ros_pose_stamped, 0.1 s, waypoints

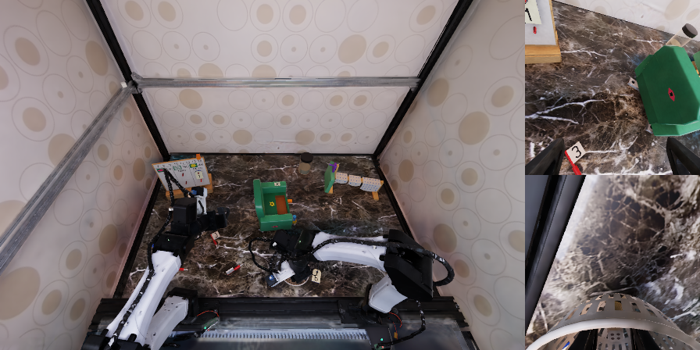R 118 -51 32, -5 8 -100, 87 49 -1, 28. L 287 228 175, 74 -31 -60, -12 -93 34, 95. Camera -123 63 884, 64 -1 -77, -1 -100 1
right_pose: {position: {x: 0.1178, y: -0.0513, z: 0.0317}, orientation: {x: -0.507, y: -0.861, z: -0.020, w: 0.041}}
right_gripper: {position: 0.0281}
left_pose: {position: {x: 0.2866, y: 0.2285, z: 0.1751}, orientation: {x: 0.894, y: 0.019, z: 0.409, w: 0.182}}
left_gripper: {position: 0.0954}

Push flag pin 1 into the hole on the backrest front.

right_pose: {position: {x: 0.1184, y: -0.0502, z: 0.0358}, orientation: {x: -0.506, y: -0.861, z: -0.030, w: 0.042}}
left_pose: {position: {x: 0.2866, y: 0.2284, z: 0.1753}, orientation: {x: 0.894, y: 0.019, z: 0.409, w: 0.182}}
